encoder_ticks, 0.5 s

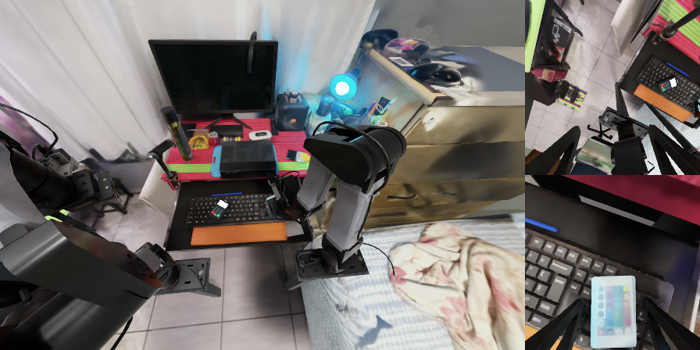R joints 27 107 14 37 5 4, 252 -110 -66, 53 18 -83, 36 -93 2, 83. L joints 47 61 67 -86 4 18, 119 350 207, 15 8 -98, 50 -87 0, 92. Camera -85 2 570, 60 -8 -79, -9 -100 4
2355,3263,2212,2468,2101,2091,83,2586,2739,2813,1064,2090,2249,92

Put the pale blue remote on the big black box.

2359,3231,2211,2357,2119,2096,44,2586,2739,2813,1064,2090,2249,92
